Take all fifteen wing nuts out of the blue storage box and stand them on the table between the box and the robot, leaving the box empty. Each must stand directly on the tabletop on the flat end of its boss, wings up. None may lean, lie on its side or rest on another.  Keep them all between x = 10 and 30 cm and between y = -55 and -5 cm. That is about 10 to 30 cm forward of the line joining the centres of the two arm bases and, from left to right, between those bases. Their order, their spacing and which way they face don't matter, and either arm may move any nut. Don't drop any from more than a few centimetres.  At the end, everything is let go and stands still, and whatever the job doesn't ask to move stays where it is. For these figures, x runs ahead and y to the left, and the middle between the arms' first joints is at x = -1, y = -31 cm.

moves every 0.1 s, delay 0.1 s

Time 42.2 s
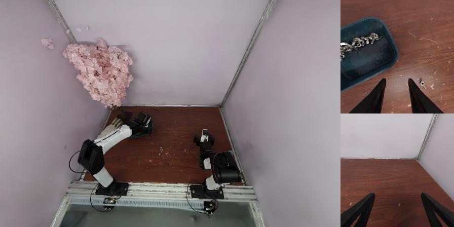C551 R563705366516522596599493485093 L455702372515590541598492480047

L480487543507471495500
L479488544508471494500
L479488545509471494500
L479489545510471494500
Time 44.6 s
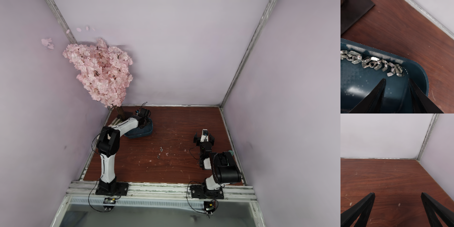C551 R563705366516522596599493485093 L443719401494584553587478544047

L492495507503497501500
L491495507503496501500
L491495507503496501500
L491495507503497501500
L491494507503497501500
L492494507503497501500
L492495506503497501500
L492495506503497501500
L492495506503497501500
L492494506503497501500
L492494506503497501500
L493495506503497501500
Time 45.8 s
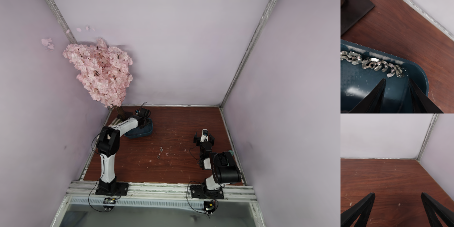C551 R563705366516522596599493485093 L442719402493584554587478545047

L494495506503497501500
L494495505503497501500
L494495505503497501500
L494495505502497501500
L495495505502498501500
L495495504502498501500
L495495504502498501500
L495496504502498501500
L495496504502498501500
L495495504502498501500
L495495504502497501500
L495496504502497501500
L495495504502498501500
L495495504502498501500
L495496504502498501500
L495496504502498501500
L495495504502498501500
L495495504502498501500
L495496504502498501500
L495496504502498501500
L495496504502498501500
L495495504502498501500
L495495504502498501500
L495496504502498501500
L496496504502498500500
L496496504
L496496504
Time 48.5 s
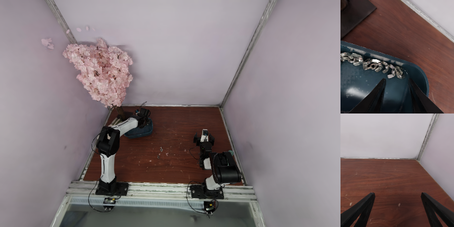C551 R563705366516522596599493485093 L442718402492584554586478545047

L496496504
L496496504
L497496503
L498496503
L500497502
L500497501
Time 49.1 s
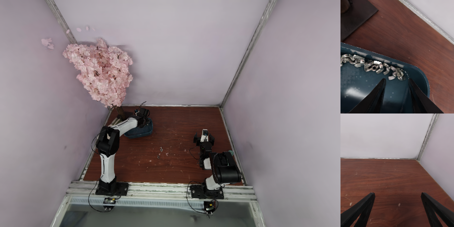C551 R563705366516522596599493485093 L441718403492583555586478546047

L500497501
L500500502501501500468
L499504503500502500468
L498507503500503500482
L498510502499504500500
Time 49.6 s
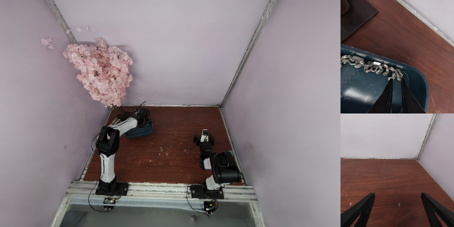C551 R563705366516522596599493485093 L440718404492582556586477546016

L499512501499505500500
L501512501499506499500
L503512502499506499500
L503511502499506499500
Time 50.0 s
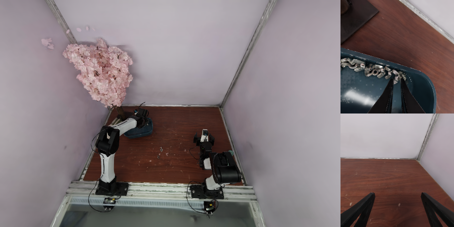C551 R563705366516522596599493485093 L438721404493583556587477545016

L504511502499506499500
L504511501499505499500
L504508500499504499500
L505506500499504499500
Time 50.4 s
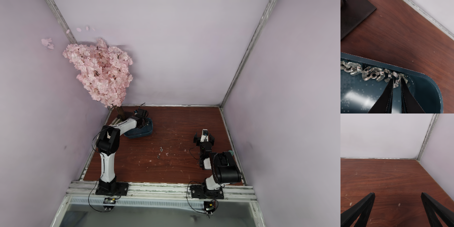C551 R563705366516522596599493485093 L438723405494583556587477543016

L505504499499504499500
L504503499499503499500
L504503499499503499500
L504503498499503500500
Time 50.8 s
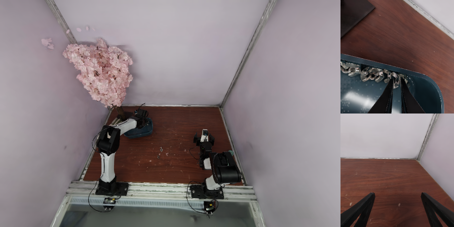C551 R563705366516522596599493485093 L438723405495583556588477542016

L504504498499503500500
L503504498499503500500
L504503498499503500500
L504503499499503500500
L504503499499503499500
L504503499499503499500
L504503499499503499500
L503503499499503500500
L503503499
L503503499
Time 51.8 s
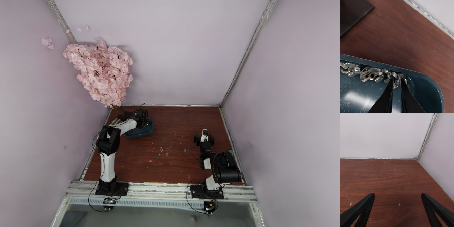C551 R563705366516522596599493485093 L439723405495583556588477542016

L503502499
L503503498
L503502499
L502502499
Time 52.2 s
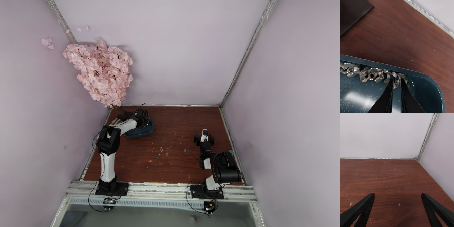C551 R563705366516522596599493485093 L439724405495583556588477541016

L502501499
L502501499
L502502499
L502502499
L502501499
L503503499
L503504499
L504505499
L504505498
L504507499
L504508499
L504508499
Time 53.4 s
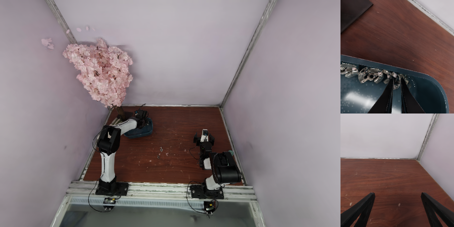C551 R563705366516522596599493485093 L439725405495583556588477541016

L504508499
L504507500
L504507500
L504505499
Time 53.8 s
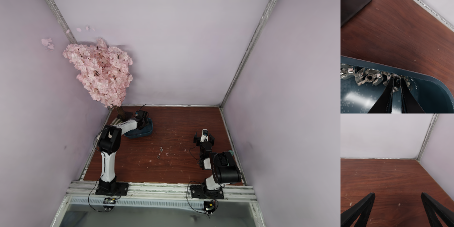C551 R563705366516522596599493485093 L439727406495583556588477541016

L503503499
L503501499
L503501499
L503502499
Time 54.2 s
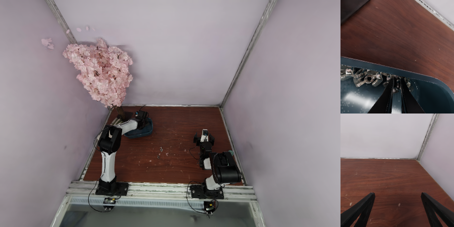C551 R563705366516522596599493485093 L439728406496583556588477541016

L503502499
L503502499
L503502499
L503502499
L503501499
L503501499
L503501499
L503501499
L503501499
L503500499
L503501499
L502500499
L502500499
L502500499
L502500499
L502500499
L501500499499500500485
L501500499499500500485
L500501499499500500491
L500500499499500500491
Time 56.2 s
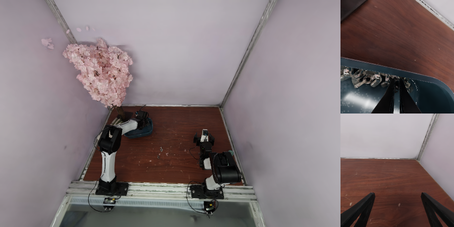C551 R563705366516522596599493485093 L439728406496583556588477541010

L500500499499500500491
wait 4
L500494499
L500488499
L500480499
L500473500
L500463502
L500453504503500499491
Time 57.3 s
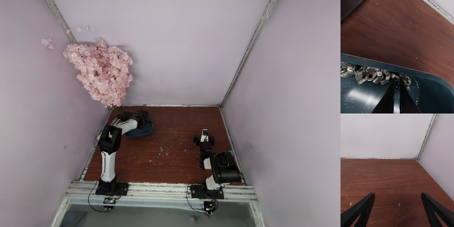C551 R563705366516522596599493485093 L439727404495585552589480541010

L502445501504501501491
L503439496505503502492
L506441487504507507492
L509447479503511511492
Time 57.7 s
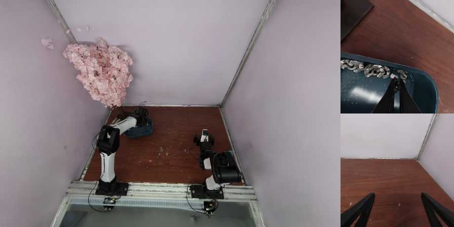C551 R563705366516522596599493485093 L439718403495586551590482539010

L512454474502515515492
L511459471501516517492
L507464468501516519492
L503468465501516520492
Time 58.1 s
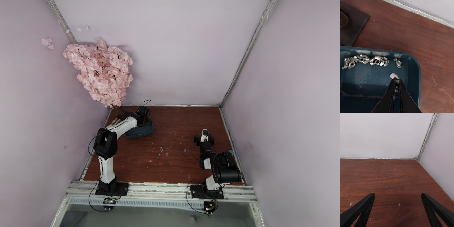C551 R563705366516522596599493485093 L445709395493586551597494523010

L502472464501517521492
L503472465501517521492
L504473466502517522492
L504475466503517522492
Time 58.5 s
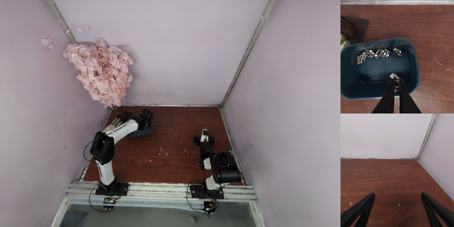C551 R563705366516522596599493485093 L449705384487585551599513503010

L503479466503518522492
L502481467504518522492
L501482468505517521492
L502483469505517521492
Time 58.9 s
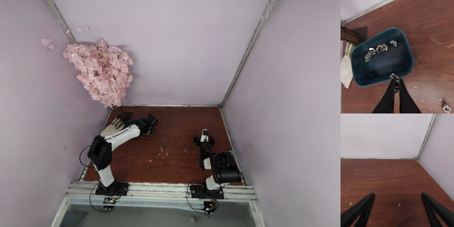C551 R563705366516522596599493485093 L453704372481582554593533482010

L503486470506517521492
L503489471507517520492
L503493471507517520492
L504493473508517519492
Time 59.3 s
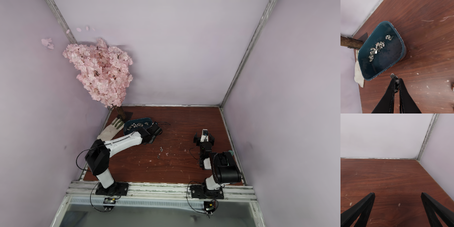C551 R563705366516522596599493485093 L456706360477578558578550464010

L506494476510516518492
L507495477510516517492
L507497478511515516492
L507498479511515515492
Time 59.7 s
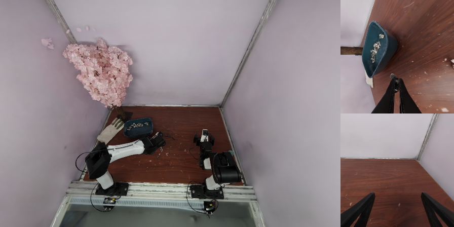C551 R563705366516522596599493485093 L459711349475572565558565450010

L507500480512515514492
L508501481512514514492
L509503481512514514492
L510506481512514514492
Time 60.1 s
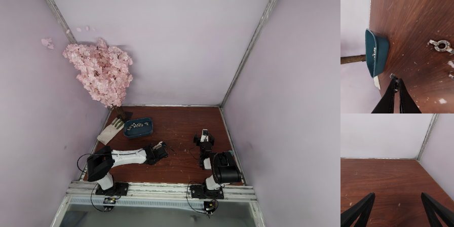C551 R563705366516522596599493485093 L462715340477564573537575445009

L508511481511513514492
L506513482511512514492
L505513487510510511492
L504512492510507508492
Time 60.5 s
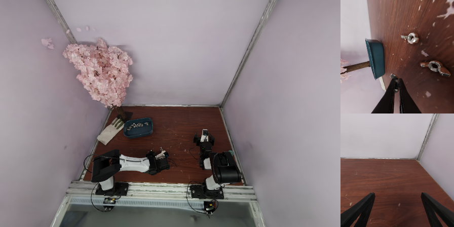C551 R563705366516522596599493485093 L465722332480557579516582445009

L502505497509504504492
L502503501508502501492
L501503502507501500492
L500504502507501500492
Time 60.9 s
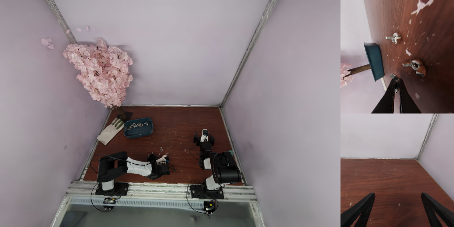C551 R563705366516522596599493485093 L465727331481554582512584447009

L499504501506501501492
L499502501506501500492
L500501502505500500492
L500500502505500500492
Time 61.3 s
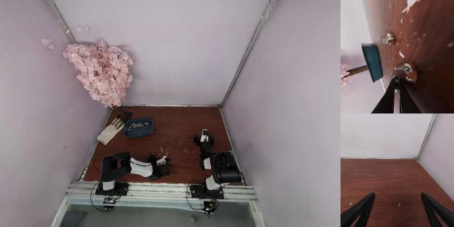C551 R563705366516522596599493485093 L465730331481553583510585448009

L499503501504500500492
L499505500
L499505499
L499505498
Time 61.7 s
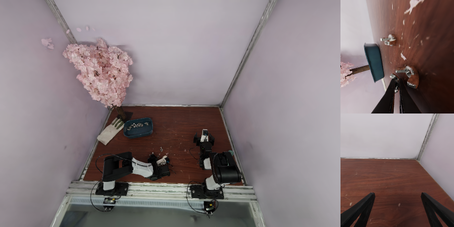C551 R563705366516522596599493485093 L466730332481549585510587452009

L499505498
L498505497
L498505497
L498505497
L498505497
L498505497
L498505497
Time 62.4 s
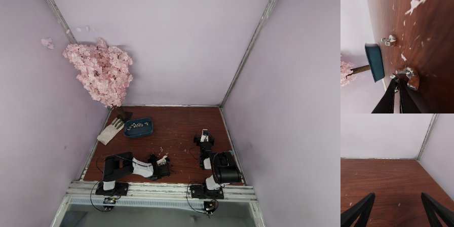C551 R563705366516522596599493485093 L466730332481548585510588453009

L498505497
L498505497
L498504498
L498504498
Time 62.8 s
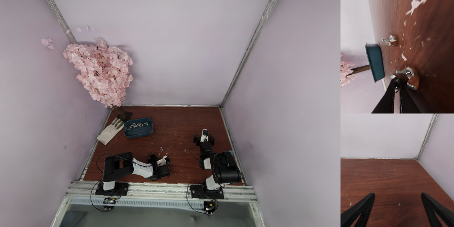C551 R563705366516522596599493485093 L466730332481548586510588454009

L498504498
L498504498498500500514
L498504498498500500508
L498503498498500500506
L498504498
